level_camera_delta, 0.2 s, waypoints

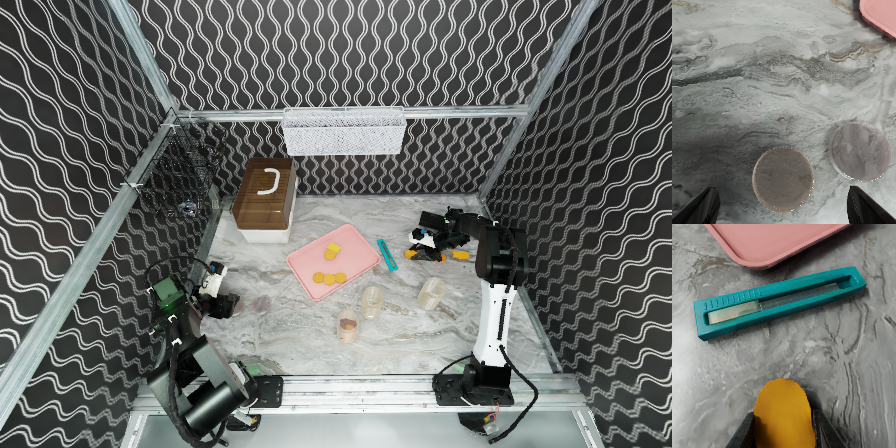R 276 877 562, -74 67 4, 4 -1 100, 34. L -346 798 365, 17 77 62, 97 0 -26, 76. Camera 893, -1 78 63, 100 1 0

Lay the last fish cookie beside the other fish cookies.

R500499497500500500494 L500500500500500500501
